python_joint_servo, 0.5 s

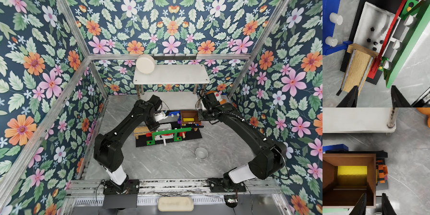R joints 23 86 81 -55 8 21, 355 -185 220, 49 5 -87, 2 -100 -5, 23. L joints -30 96 91 -73 2 30, 302 124 193, 16 -11 -98, -87 -49 -9, 49. Camera -125 84 908, 63 -1 -78, -2 -100 0
right.servo_j([0.404, 1.504, 1.410, -0.961, 0.143, 0.360])
right.gripper.move(0.023)
left.servo_j([-0.529, 1.684, 1.590, -1.267, 0.027, 0.531])
left.gripper.move(0.049)

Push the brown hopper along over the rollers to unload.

right.servo_j([0.383, 1.555, 1.374, -0.823, 0.123, 0.338])
right.gripper.move(0.022)
left.gripper.move(0.050)
